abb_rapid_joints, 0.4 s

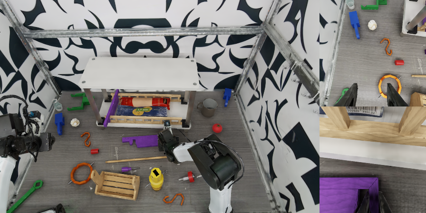R joints 33 108 47 13 20 21, 388 -118 14, 71 6 -70, 8 -100 -1, 14. L joints 17 60 64 -58 7 11, 266 367 225, 57 6 -82, 10 -100 0, 44. Camera -110 -83 889, 63 0 -77, -1 -100 -1
T_ROB_R: MoveAbsJ [32.8,107.7,46.7,13.3,20.1,20.6], vmax, fine, tool0;
T_ROB_R: g_MoveTo 13.8;
T_ROB_L: MoveAbsJ [16.8,60.1,64.2,-58.3,7.2,10.7], vmax, fine, tool0;
T_ROB_L: g_MoveTo 44.5;

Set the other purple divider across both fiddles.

T_ROB_R: MoveAbsJ [34.0,99.8,47.2,4.6,21.1,21.5], vmax, fine, tool0;
T_ROB_R: g_MoveTo 0.0;
T_ROB_L: g_MoveTo 44.3;
